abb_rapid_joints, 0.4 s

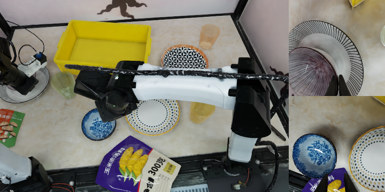R joints 68 107 90 -59 10 46, 180 59 131, 26 17 -95, 35 -93 -7, 26. L joints 12 95 61 -35 4 54, 360 376 69, 37 3 -93, -63 -73 -27, 3. Camera -117 -1 715, 50 -6 -86, -11 -99 0
T_ROB_R: MoveAbsJ [68.3,106.7,90.2,-58.7,9.8,46.4], vmax, fine, tool0;
T_ROB_R: g_MoveTo 26.0;
T_ROB_L: MoveAbsJ [11.7,94.7,61.0,-34.8,3.5,54.5], vmax, fine, tool0;
T_ROB_L: g_MoveTo 3.5;

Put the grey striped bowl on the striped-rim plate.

T_ROB_R: MoveAbsJ [68.5,106.3,90.2,-58.3,9.9,46.4], vmax, fine, tool0;
T_ROB_R: g_MoveTo 26.5;
T_ROB_L: MoveAbsJ [11.6,95.2,60.2,-32.7,1.7,54.1], vmax, fine, tool0;
T_ROB_L: g_MoveTo 0.0;
